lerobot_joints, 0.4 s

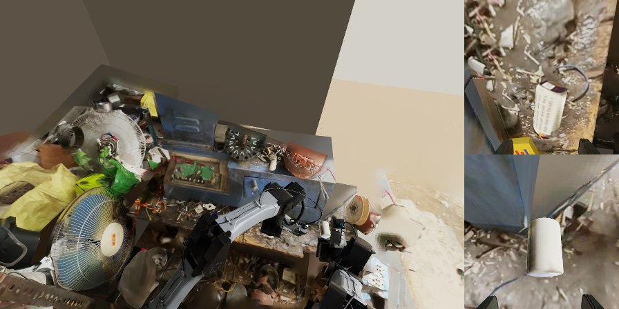R joints -39 66 12 11 -24 -21, 254 -348 54, 78 -10 -62, -13 -99 -1, 62. L joints -54 138 124 -73 -6 55, 302 -147 71, 13 1 -99, -94 32 -12, 50. Camera -102 -25 902, 68 1 -73, -2 -100 -3
{"right_j1.pos": -39.4, "right_j2.pos": 66.0, "right_j3.pos": 11.9, "right_j4.pos": 11.0, "right_j5.pos": -24.5, "right_j6.pos": -20.8, "right_grip.pos": 67, "left_j1.pos": -53.5, "left_j2.pos": 137.5, "left_j3.pos": 124.4, "left_j4.pos": -73.1, "left_j5.pos": -6.3, "left_j6.pos": 55.5, "left_grip.pos": 54}

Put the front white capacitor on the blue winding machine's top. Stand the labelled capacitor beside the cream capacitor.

{"right_j1.pos": -39.4, "right_j2.pos": 66.0, "right_j3.pos": 11.9, "right_j4.pos": 11.0, "right_j5.pos": -24.5, "right_j6.pos": -20.8, "right_grip.pos": 67, "left_j1.pos": -54.7, "left_j2.pos": 142.3, "left_j3.pos": 133.6, "left_j4.pos": -79.3, "left_j5.pos": -6.7, "left_j6.pos": 58.8, "left_grip.pos": 54}
